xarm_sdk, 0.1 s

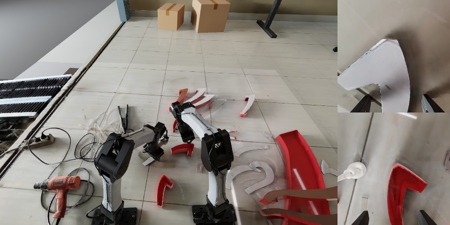R 349 -137 121, 4 -24 -97, -98 -19 1, 57. L 297 58 13, 0 1 -100, -71 -71 0, 58. Camera -119 -8 854, 67 -3 -74, -4 -100 1
right.set_servo_cartesian([348.7, -137.5, 121.3, 179.7, -13.8, -78.9])
right.set_gripper_position(513)
left.set_servo_cartesian([296.8, 57.8, 13.2, -179.8, 0.6, -44.8])
left.set_gripper_position(524)

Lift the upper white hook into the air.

right.set_servo_cartesian([348.8, -137.4, 121.3, 179.7, -13.9, -78.9])
right.set_gripper_position(505)
left.set_servo_cartesian([297.8, 58.1, 6.2, -179.8, 0.5, -44.8])
left.set_gripper_position(482)
